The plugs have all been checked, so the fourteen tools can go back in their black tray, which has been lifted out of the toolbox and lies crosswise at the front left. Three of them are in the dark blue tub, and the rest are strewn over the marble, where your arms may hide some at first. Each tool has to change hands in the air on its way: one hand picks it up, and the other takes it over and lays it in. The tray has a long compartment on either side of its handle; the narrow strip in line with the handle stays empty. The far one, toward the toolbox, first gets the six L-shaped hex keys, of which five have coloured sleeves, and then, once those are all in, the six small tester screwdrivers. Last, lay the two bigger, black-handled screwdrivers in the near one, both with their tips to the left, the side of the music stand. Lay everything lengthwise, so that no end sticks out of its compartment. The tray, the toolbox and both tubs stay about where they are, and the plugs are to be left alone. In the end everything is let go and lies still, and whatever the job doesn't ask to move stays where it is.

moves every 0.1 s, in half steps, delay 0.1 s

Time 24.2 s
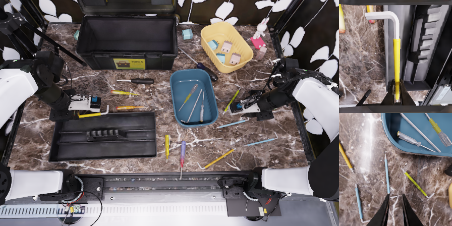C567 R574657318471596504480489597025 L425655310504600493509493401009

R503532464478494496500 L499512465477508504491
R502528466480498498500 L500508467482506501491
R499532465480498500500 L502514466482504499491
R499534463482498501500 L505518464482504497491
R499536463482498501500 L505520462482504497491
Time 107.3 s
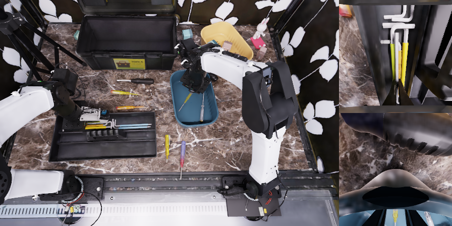C567 R533672349508599511584500446033 L426670309500600500505500400005

L500500500500500500509
L500500498500500500506
hold
hold
hold
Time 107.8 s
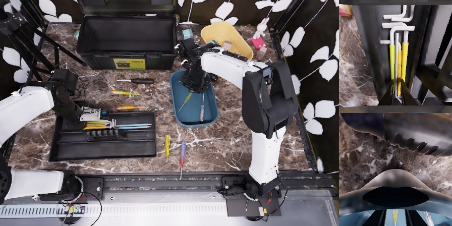C567 R533672349507599511584500446033 L426670309500600500505500400014

hold
R500502500500500500466
R500502500500500500466
R503502494498500498485
R503502494498498498485
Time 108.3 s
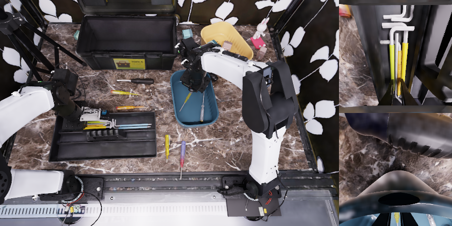C567 R532672351506599513584502445016 L426670309500600500505500400014

R503502494496498497485
R497474493500496500490 L508468502501496496500
R489448492501494504490 L516440499502492492500
R484430489509488516490 L532414504506480481500
R475414491517480528490 L545402509508470469500
R472398488527474540490 L560410503504464460500
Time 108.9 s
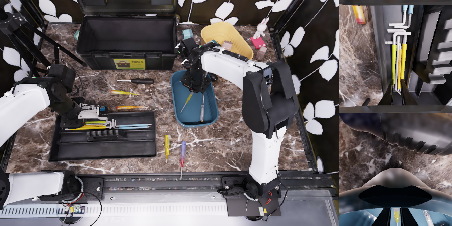C567 R533672348506599510584500446016 L428662310503600503508503400014

R465388491532470547490 L570418497500462455500
R461390491535468551490 L578426495499462453540
R457396490535466551490 L584426496500462449540
R454402485537466552490 L589428501498462447540
R452400483537466552490 L591428503496464446521
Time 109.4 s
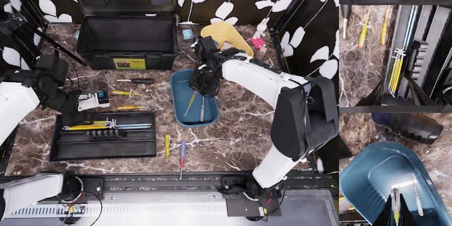C567 R533660342484597519588523458016 L440650310525597508529501404057

R450398482539464552490 L594430508496466444511
R448396484541464553490 L595430512496466444500
R446396484541464553490 L597432514495468442500
R446396482541464553490 L598430519495470440500
R445394479540464555490 L598432521493472440500
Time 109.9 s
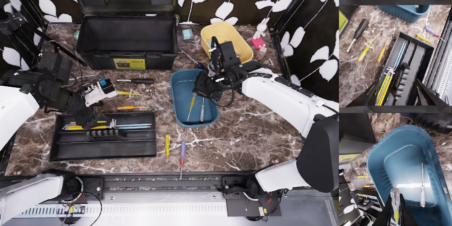C567 R530651336458587527584548475016 L455641309549587511544486412072

R445394477542464555490 L596436520493474440500
R444392475542462555490 L592440518489476439500
R444392473545462553490 L588442517487478439500
R442388473545462553490 L582438518488480437500
R442388471547462554490 L578436519490484437500
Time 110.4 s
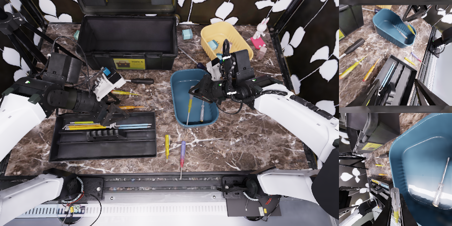C567 R525643330434570529571570493016 L471635310571569513550464421072

R442386471546462556490 L574432518490486437500
R445384469546462556490 L572430518490490437500
R445382469546462556490 L568428517488492437500
R443378469548464556490 L564424516488494437500
R443376469548464556490 L558422515488498437500
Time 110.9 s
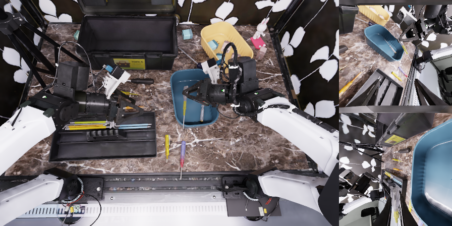C567 R518635325416547525551585512016 L483631311588546514543439433072

R443374467548462556490 L555420512488502437500
R441370466548462556490 L551422512487504439500
R440374462549460554490 L548426507485506440500
R444396463547460554490 L546428505487508442500
R450408464545462551490 L542428502487510442500
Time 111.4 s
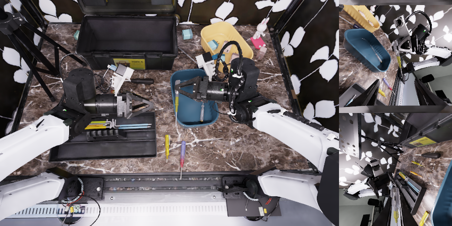C567 R510624324404519519524592531016 L493627311598519511522417448072

R464420465541468540490 L531430500496508455500
R472422464537476529490 L520436500508506467500
R476424465534482523490 L515440499517504477500
R473432468530484516490 L518452501515502485500
R471440472524486513490 L520460502512500490500
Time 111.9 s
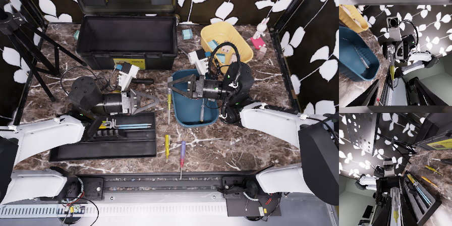C567 R504620324401503511507591540016 L498622311600501507504411455072

R470436474522488510490 L523456506512498492500
R470428478522490510490 L522450510514498492500
R475434481522492510490 L516454513512496492500
R485442483520494510490 L508462514511496494500
R491446482520494510490 L502468511511496494500
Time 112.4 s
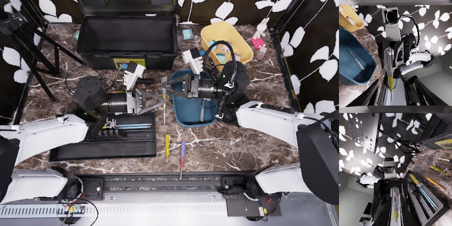C567 R500618322400501508504591542016 L502620310600500505502411455072

R491448482520494510490 L502466511512496492500
R491448482520492510490 L502464511514496492500
R491448482520492510490 L502464509514498492500
R493450482519494510490 L501466506514498492500
R497456485517494507490 L499472504511500494500
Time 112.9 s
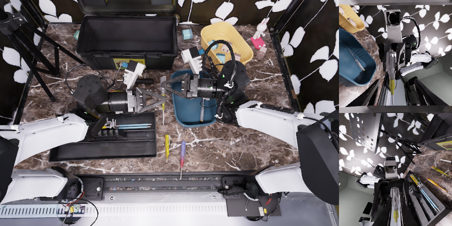C567 R499616322400500507503590544016 L503619311600499506502411454072

R500468488511496506490 L500482502507500495500
R499482494507498503490 L500492502
R499498496
R500504498
R500506498 L500504500
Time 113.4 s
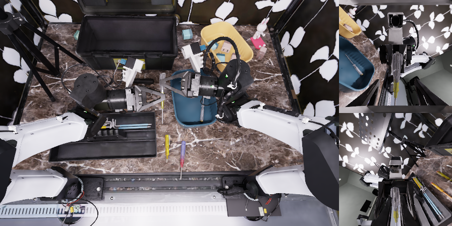C567 R499611321400496506499586550016 L503615312600496507500414449072

R500506500 L500506500
R500504500 L500506500
R500504500 L500506500
R500504500 L500506500
R500504500 L500506500
R500504500 L500506500
R500504500 L500504500
R500504500 L500504500
R500504500 L500504500
R500504500 L500504500
L500504500
L500504500
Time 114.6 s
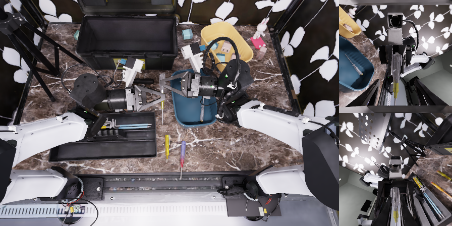C567 R499611320400496505499587550016 L503615312600496507500414450072

L500504500
L500504500498500502460
L500504500500500502460
L500504500500500500460
L500500500500500500466
L500500500502500500476
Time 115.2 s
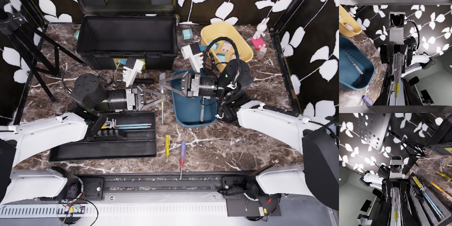C567 R499611320400496505499587550016 L503616312600497507500413451019

L500500500502500500487
L500500500502500500487
L500500500502500500487
R500502500498500500522
R500502500498500500522
R500502500498500500518
hold
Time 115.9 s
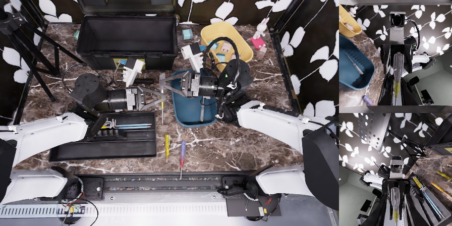C567 R499611320400496505499587550036 L503616312600497507501413451014

hold
hold
R519514496 L472508499504496503490
R537526489499500496500 L444520495507492505490
R548538483496504487500 L420528493513482515490
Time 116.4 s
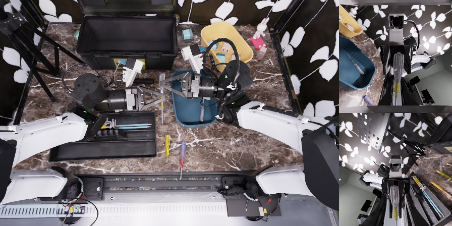C567 R500613319400497505500588548036 L501617312600498508502413450014

R552536482498510479500 L412528489523478521490
R537522487501508482500 L443516487519486518490
R532536482498508477500 L443528487518486524490
R532552482492512470500 L437544488515482529490
R535564476488514465500 L419548487518478536490
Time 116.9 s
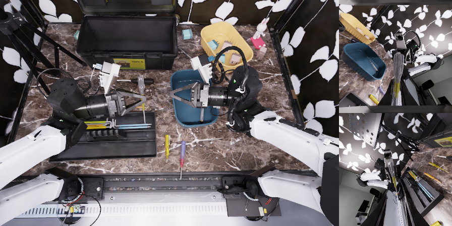C567 R507618314401507507510588547036 L487619312597506522518422440014

R535564474489516461500 L416548484519478540490
R533572476487518459500 L417556484516480544490
R532580473486518459500 L417560484511482547490
R530580471486518459500 L419554485511488549490
R526576468486518459500 L421546485513492551490
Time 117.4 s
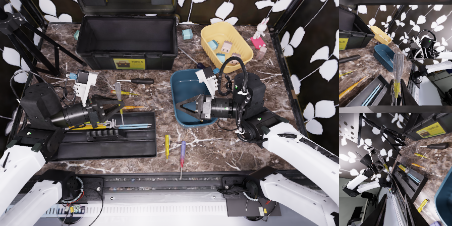C567 R512626308405528515532586540036 L470625311588524540546439435014

R524570472488518457500 L424544481513496551490
R525566476488518457500 L425548478512498553490
R525564478488518457500 L427546476510502553490
R524558480490518457500 L431542479510506555490
R523550484489518459500 L437540480508510554490
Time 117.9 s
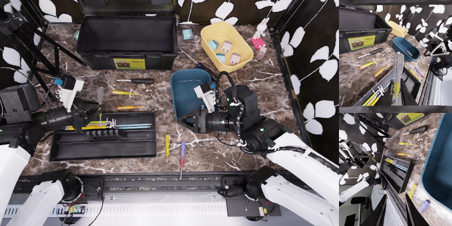C567 R515638301416551519554578530036 L453631311574546550567464435014

R521542488491520460500 L441540481506512554490
R520536492491522462500 L445540481502516553490
R517526495493522462500 L446538484500518553490
R516522499493524462500 L450534486500518553490
R516524501493524462500 L452534485498518553490
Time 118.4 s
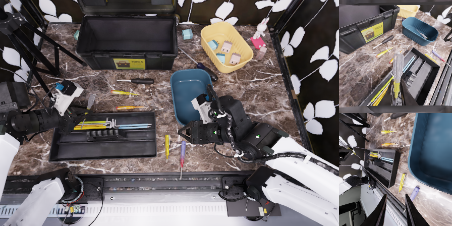C567 R517646294432571519573564522036 L442638310557567548570490429014

R516528499491524462500 L456530485496520552490
R518528499491524462500 L458530488493522549490
R518524501491524460500 L461528489489524549490
R516520501493524460500 L466528485487526548490
R516520501493522460500 L470526484485528546490
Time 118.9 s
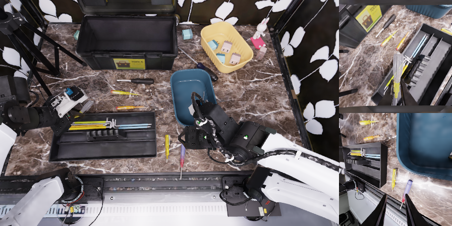C567 R518652291452585519588547512036 L433644309539583540560510421014

R518520499493522460500 L472526485484530542490
R520520502491524460500 L474526485480530541490
R520518502493522460500 L478524486478532539490
R520518502493522460500 L481522484477534536490
R520516500494522458500 L483522482475534534490
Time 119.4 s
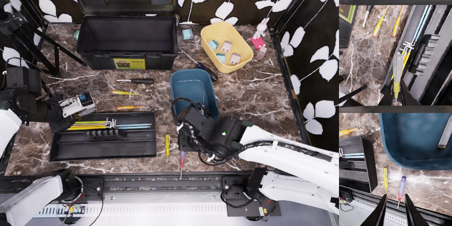C567 R519656289474595517597526502036 L429649309522594526538516409014

R518516501494522458500 L485520481474534532490
R516514503494520458500 L488520479472536531490
R515516507496516467500 L491518482470536529490
R513516507497514473500 L493516484470534527490
R515516507499510482500 L495516485476522518490
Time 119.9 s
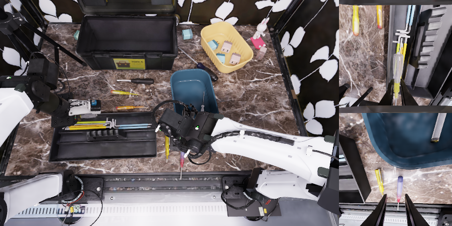C567 R518660289494599513599507492036 L427654309507599509513508401014

R513512507501506486500 L495516483484512511490
R511510506502504490500 L497516483489504506490
R511508508504504491500 L499512484491502502490
R511512506504504491500 L501516482492500500490
R513516505502504490500 L502522478490500500490
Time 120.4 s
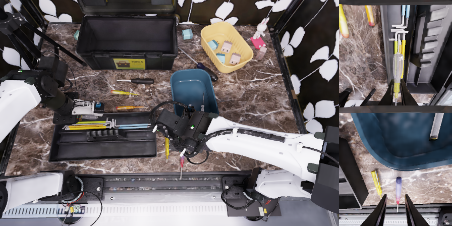C567 R518661289497599513599504490036 L427656310501600505505505400014

R515520505502502490500 L501524474490498500490
R518518503502502490500 L503520474490498500490
R516514503502502490500 L502514478490498500490
R513510505502502490500 L502510480490498500490
R513510505502502490500 L502508478490498500490
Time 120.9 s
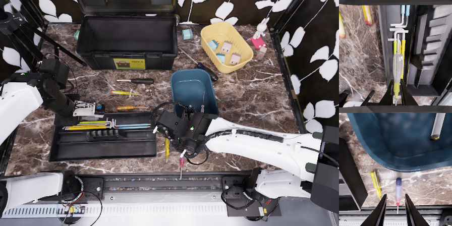C567 R518662289497599513599504490036 L426658310501600505504505400014

R513510505502502490500 L502508478490498500490
R514508503500502490500 L502508478490498500490
R510504502500502492500 L502508478490498500490
R508502502 L502506480492498500490
R504498501 L501504486494498499490
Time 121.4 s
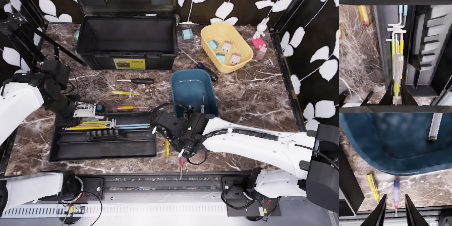C567 R520664289501599513599500490036 L427658309501600502504502400014

R500496502 L502502492
R498496502
R495496503
R495496503
R495496503
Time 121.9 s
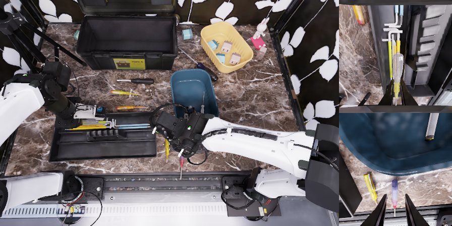C567 R521664289502599513599499489036 L427659307501600500505500400014

R498498502
hold
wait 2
R498518500 L501520506
R494534499 L500542510
R496544499 L500552510
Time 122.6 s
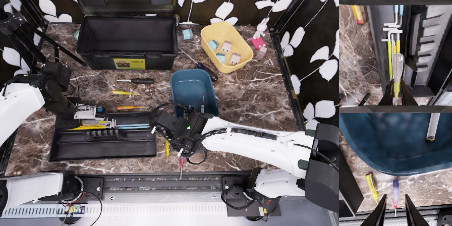C567 R520664289502599513599499489036 L427660307501600499505499400014

R501548496 L502548513
R503540496 L503532515508502500490
R503532496 L503522517510502500490
R500526498 L501516515508500500490
R505524497 L500512512506500499490
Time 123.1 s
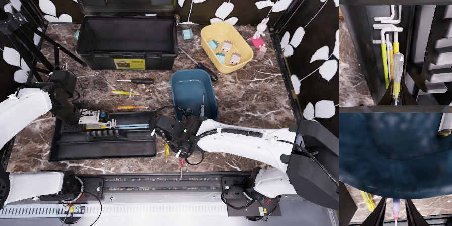C567 R520671289503599513599499489036 L427668306501600498505498400014

R505520495 L500506510
R505516495 L502504511
R505512495 L502502509
R505510495 L501502506
R507510495 L501500506
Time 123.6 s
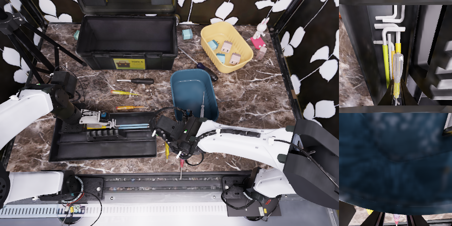C567 R520672289502599514599500489036 L427669306501600499505499400014

R507510495 L501500504
R505508495500500500463 L501500504502500500514
R503506496500500500463 L502500502500500500509
R503504496500500500485 L500500502500500500507
R505504497500500498486
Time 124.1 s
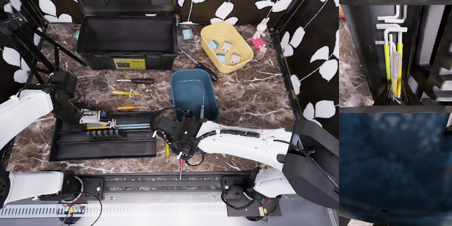C567 R520673289501599514599500489015 L427670307501600500505500400023

R505504497500500498486
R505504497
R505504497
R500478498500500502490 L507470503505496497500
R496452501499500504490 L513444507507492493500
R491438506501496516490 L524424511515482487500
R479424512504494531490 L532416514522474480500
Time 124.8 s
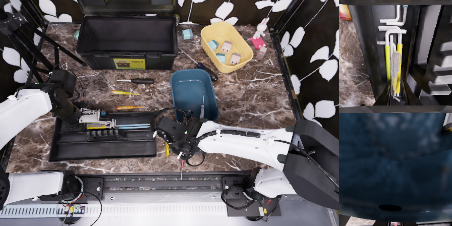C567 R521672289502599513599500489015 L428666308502600502507502400023

R475422514506492542490 L540424506525468474500
R481428513506490544490 L546432503524464472500
R486438510506486544490 L554434504522464468540
R484440509506484544490 L560440503519464463540
R479438514509482549490 L562444504520466459523
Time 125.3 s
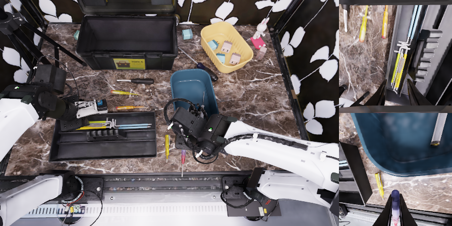C567 R520660291481597517597521491015 L435653309515597519527515405051

R474434517511482549490 L566444505520466457500
R472434521513480549490 L570448509519468455500
R467430522515478550490 L573448514517468452500
R465430524517478550490 L576450519516470450500
R465428526519476550490 L577448521516470448500
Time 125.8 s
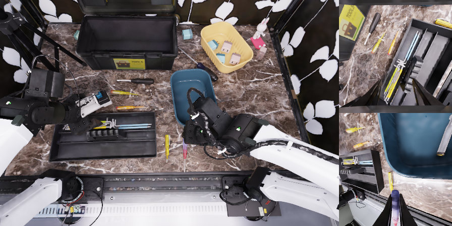C567 R520652294457588520590544497015 L447644309533588534548515413064

R465426526521476549490 L579446523514474446500
R464424528523474549490 L581444526515474444500
R464422528525474550490 L583442526513478443500
R464420530527474552490 L585440526511480441500
R464418530529472550490 L580436528510484439500
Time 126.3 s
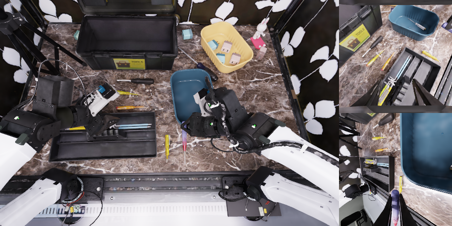C567 R518645300437575521577563507015 L462638309552574542562501421064

R464414530533472551490 L578436527510486439500
R464412530535472551490 L575434524508490436500
R466412528537472550490 L575430521508494436500
R468410530538470548490 L570428519508498436500
R468412530540470548490 L568428517506502436500
